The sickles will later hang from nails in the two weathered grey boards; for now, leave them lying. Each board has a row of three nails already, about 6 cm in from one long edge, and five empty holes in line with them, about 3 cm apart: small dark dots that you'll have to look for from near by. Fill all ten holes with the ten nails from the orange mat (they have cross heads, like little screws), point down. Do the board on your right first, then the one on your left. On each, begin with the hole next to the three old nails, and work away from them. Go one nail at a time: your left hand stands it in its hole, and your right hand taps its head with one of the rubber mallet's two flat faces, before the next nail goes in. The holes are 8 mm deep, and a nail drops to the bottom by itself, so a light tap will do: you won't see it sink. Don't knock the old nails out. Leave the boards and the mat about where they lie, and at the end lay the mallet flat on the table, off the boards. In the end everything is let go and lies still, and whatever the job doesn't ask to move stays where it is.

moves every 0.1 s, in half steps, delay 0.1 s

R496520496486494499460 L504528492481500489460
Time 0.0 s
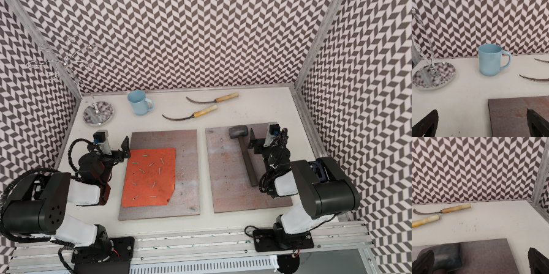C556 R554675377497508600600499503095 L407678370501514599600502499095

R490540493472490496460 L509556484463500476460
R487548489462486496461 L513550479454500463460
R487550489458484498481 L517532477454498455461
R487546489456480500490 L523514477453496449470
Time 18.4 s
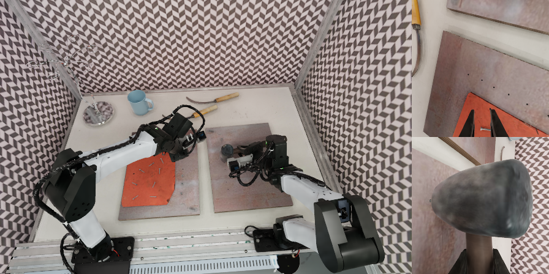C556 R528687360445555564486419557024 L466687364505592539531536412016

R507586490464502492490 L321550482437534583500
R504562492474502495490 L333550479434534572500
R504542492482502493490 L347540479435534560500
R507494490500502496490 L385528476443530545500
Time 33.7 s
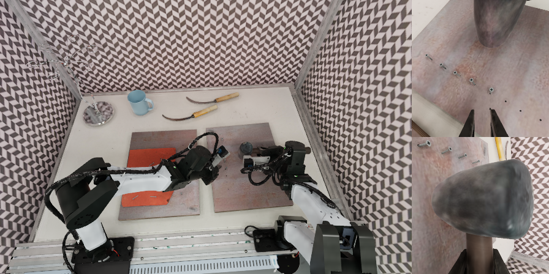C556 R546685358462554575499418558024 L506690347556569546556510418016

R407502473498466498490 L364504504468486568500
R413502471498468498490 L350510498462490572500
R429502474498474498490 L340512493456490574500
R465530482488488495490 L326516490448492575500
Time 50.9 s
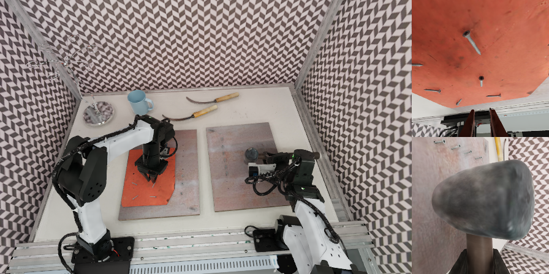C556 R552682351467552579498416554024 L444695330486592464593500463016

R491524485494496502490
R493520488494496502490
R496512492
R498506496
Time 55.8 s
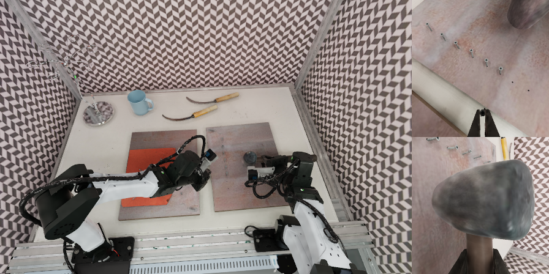C556 R550685349465554576497418557024 L502696337561567542558498418005

L582496470519520477496
L571488476515516481496
L549480491513510485496
L532480498511506489496
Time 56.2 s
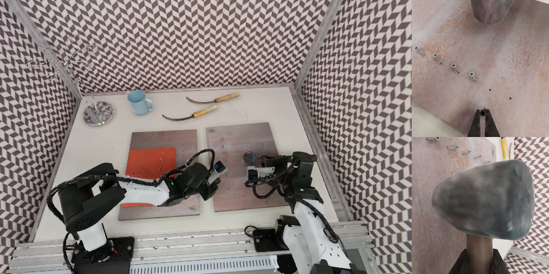C556 R550685349465554576497418557024 L511700332568562539551499414005

L524480501509506490496
L520482501506504492496
L520480501506504492496
L520482499506504492496
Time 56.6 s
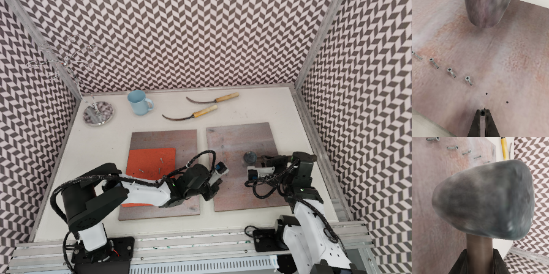C556 R550685349465554576497418557024 L511700332568561540551499414005

L518482501506504492496
L516482501504504494496
L512482503504502494496
L510484505502502494496
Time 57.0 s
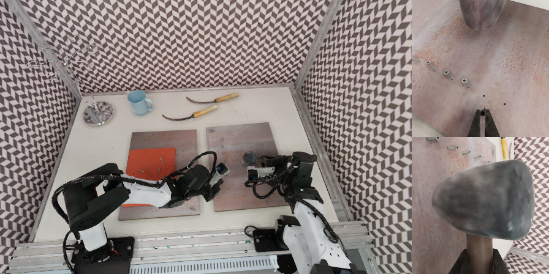C556 R550685349465554576497418557024 L512700332569560540550500413005

L510484505
L508486502
L506490502
L504494502
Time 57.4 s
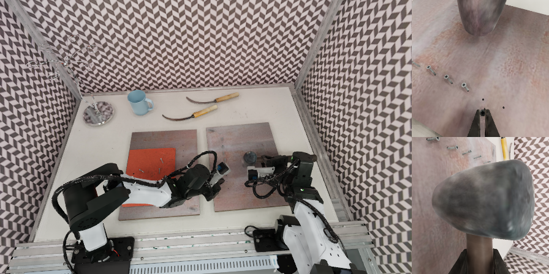C556 R550685349465554576497418557024 L513699332571559540549500413005

hold
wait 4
L506502504498496498496
L514504509494494498496
L519506511494494498496
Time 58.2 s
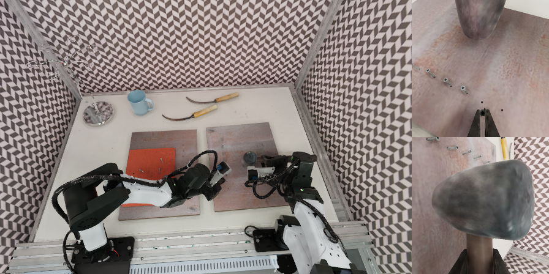C556 R550685349465554576497418557024 L515698333572557540549499413005

L517514513494494500496
L508518506494496502496
L500520502496496504496
L496516500
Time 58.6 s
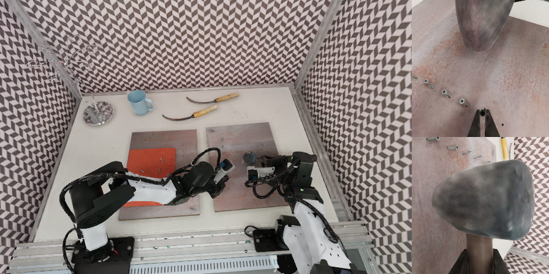C556 R550685349465554576497418557024 L517698334572557540550498413005

L496514500
L496514500
L496514500
L496512500
L498508500
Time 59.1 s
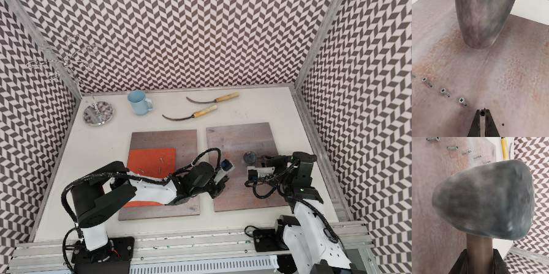C556 R550685349465554576497418557024 L517699334572558539550497414005

L498504500
hold
L498504500
L498504500
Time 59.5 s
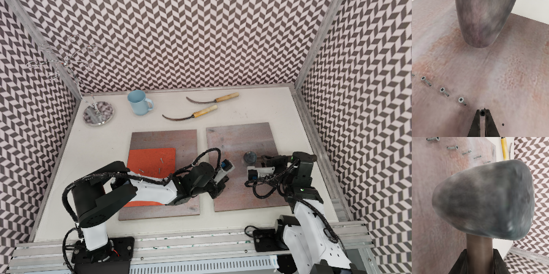C556 R550685349465554576497418557024 L517699334571558539551496414005

hold
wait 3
L500502500498500498496
L502504500496498498496
L502506500
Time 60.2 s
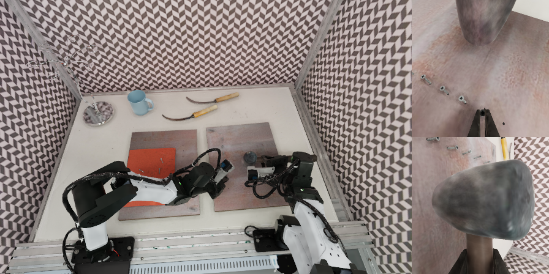C556 R550685349465554576497418557024 L517700334571559539551496414005

L502506502
L502506500498500500496
L500508500
L500508500
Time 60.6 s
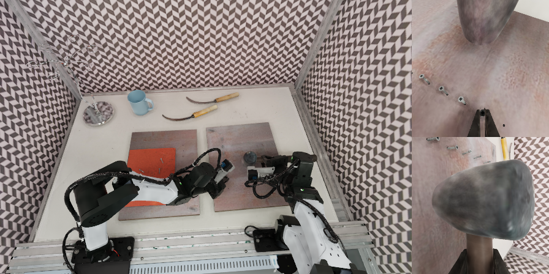C556 R550685349465554576497418557024 L518700334571559539552495414005

L498510500
L498512500
L498512500
L500510500498500502496
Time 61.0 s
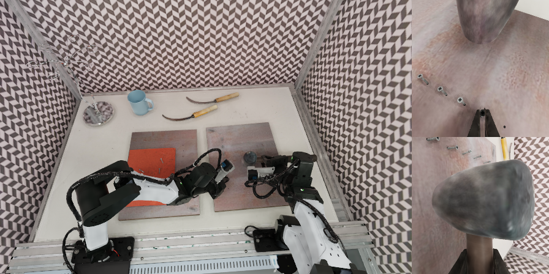C556 R550685349465554576497418557024 L518701334571559539552495414005

L500508500
L500506500
hold
hold
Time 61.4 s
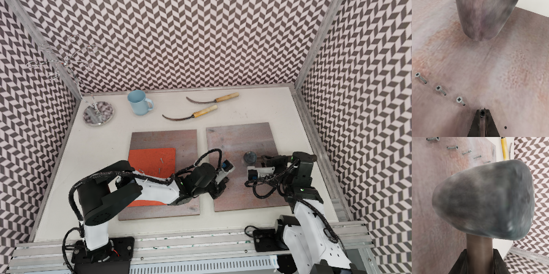C556 R550685349465554576497418557024 L518702334570560539552495414005

hold
L500502500500500500514
L500502500500500500512
L500502500500500500509
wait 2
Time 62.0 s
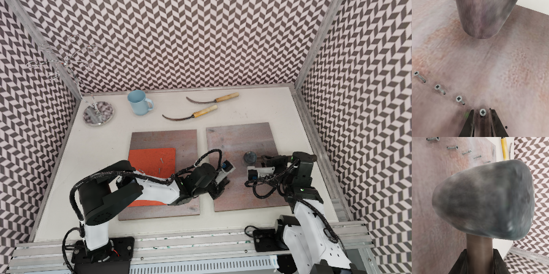C556 R550685349465554576497418557024 L518703334570560539552495415016

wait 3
L486474495
L474450491500500502500
R476498495500490500490 L434434500493492514500
R453500489500480500490 L399424512489484525500
R419500477500464500490 L366442525480478539500
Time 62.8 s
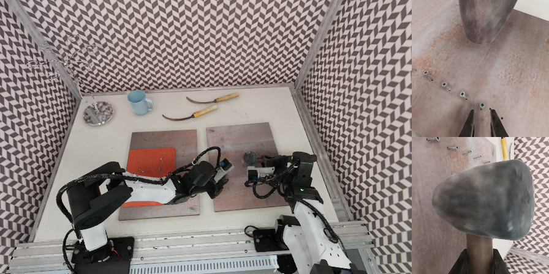C556 R548685349463554575496418557024 L513693334568562539553495415016

R396500466500452500490 L346466534471472550500
R402500465500454500490 L330484531467474560500
R416500465500460498490 L319490520464478566500
R449526475488474497490 L308500499472498577500
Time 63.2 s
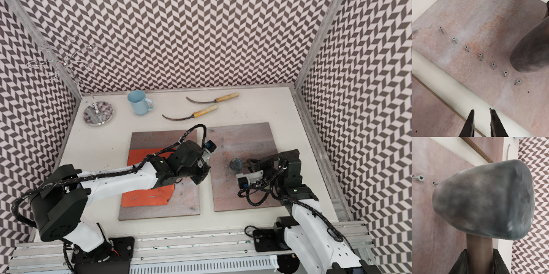C556 R533685343446554564483418555024 L492685344547579540567498425016

R475550483478486495490 L303506483479516583500
R493566486470494492490 L316520464485538587500
R499574482464496492490 L330524455489554586500
R499548484476496493490 L350524452491568582500
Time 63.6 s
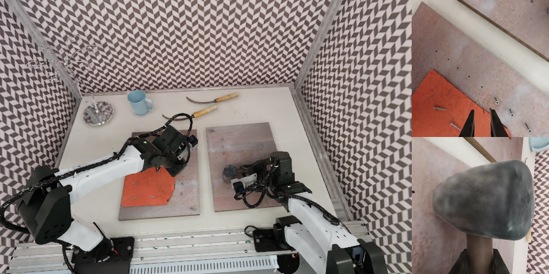C556 R530693342443562553480426564024 L467687344517594531557516420016

R505536482484498491490 L360520454492574576500
R507488486508500494490 L362524452486578573500
R506442494530500498490 L364528452482580571500
R536436502530514496490 L366526455476580569500
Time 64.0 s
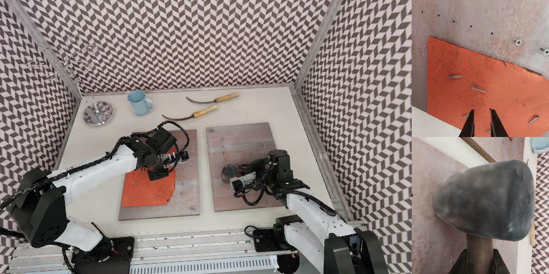C556 R530690342442559556480423560024 L449690340495596526520526406016

R566454508518528495490 L370524455470582566500
R606498504494548494490 L380518457469578560500
R628520497482560493490 L388516458465572556500
R611528488480552495490 L408512461469560544500
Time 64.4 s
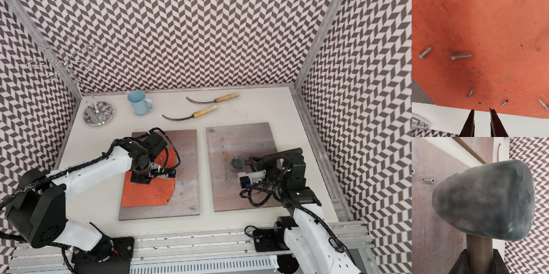C556 R543682346457551574492416554024 L434695337477595520479516403016

R583526483480540497490 L424506464472548537500
R541518484486520497490 L448502467479532525500
R515514487488508497490 L463498472483520517500
R503510490492502498490 L471498472487512511500
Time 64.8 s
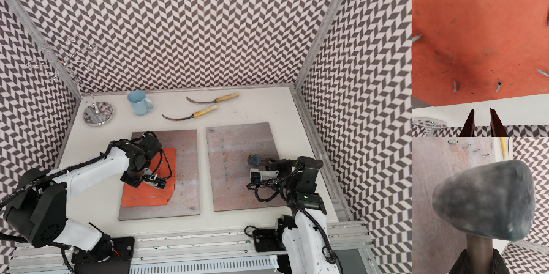C556 R553683344470555578501418558024 L427696336469593519461505408016

R502506492494502498490 L474498470487506509500
R502504494 L474498470489504509500
R502504494 L476498471490502507500
R502502496 L479498475492502508500
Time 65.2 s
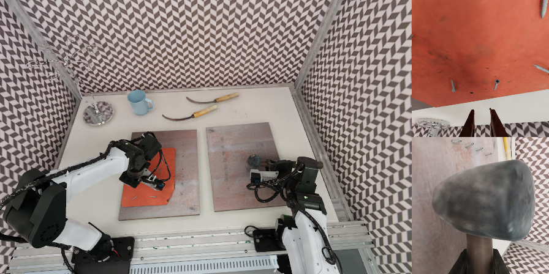C556 R554684344471556577501419559024 L426696335468593517459502409016

L487498483494500504500
L493500490
R500494502 L496500496
R500492502
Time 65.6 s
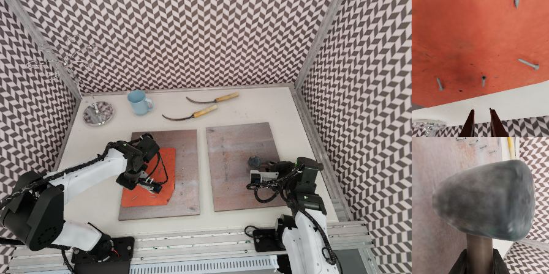C556 R554685343471558576502421561024 L424695332466593515458499409016

R500492504
R500494504
R500496502
hold
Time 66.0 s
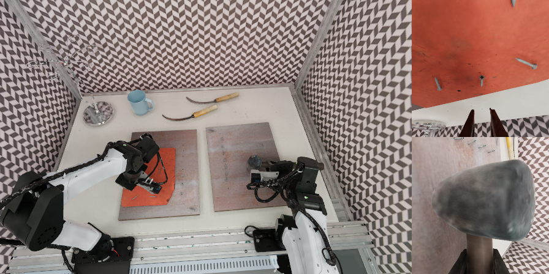C556 R554684343472557577501420560024 L424695332466593515458499409016

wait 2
L506514500
L510530497500502500500
L514544495
L518552495
L520546499500502500500
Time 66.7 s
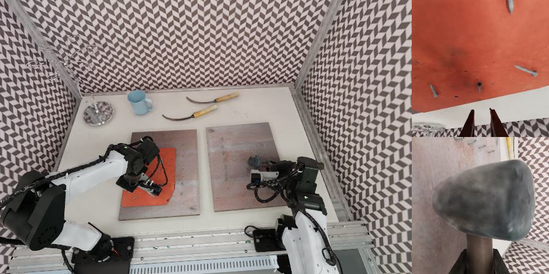C556 R554684343472557577501420560024 L424699331465593514457498410016

L518536501
L514526503
L510522503
L506520500
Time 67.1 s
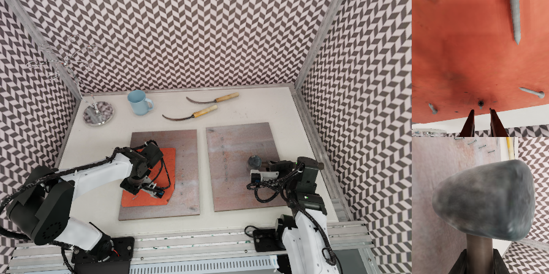C556 R554684343472557577501420560024 L426703331466593515457499410016

L506516498
L506514498
L504512498
L504512496
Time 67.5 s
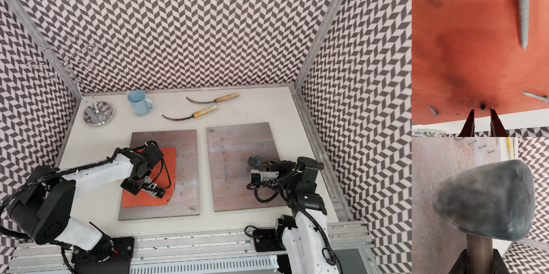C556 R554684343472557577501420560024 L426704331466593516457499410016

L504510496
L502506498
hold
hold
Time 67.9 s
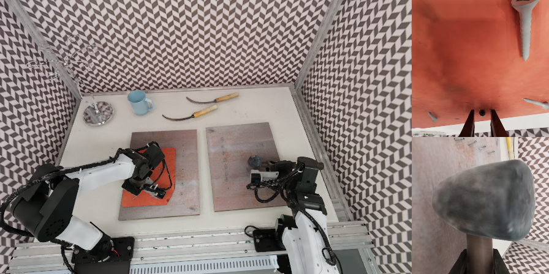C556 R554684343471557577501420560024 L426705331465593515457499410016

hold
L500502500500500500484
L500502500500500500484
hold
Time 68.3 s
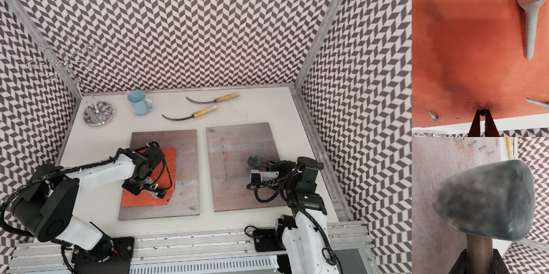C556 R554684343471557577501420560024 L426705332465592516457499410005

hold
L502476496502492496500
L506452494504482492496
L546432503519472475496
L589414517536464458496
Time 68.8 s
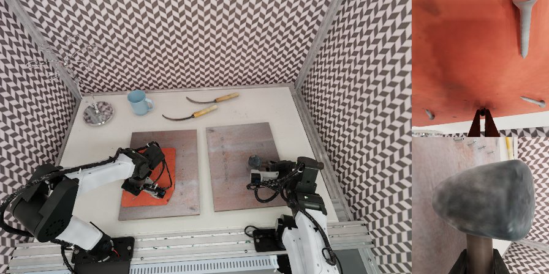C556 R554684343471557577501420560024 L427702331466593515463501407005

L625416521545460440496
L637426520546454430496
L643438520540452422496
L651440526537450414496
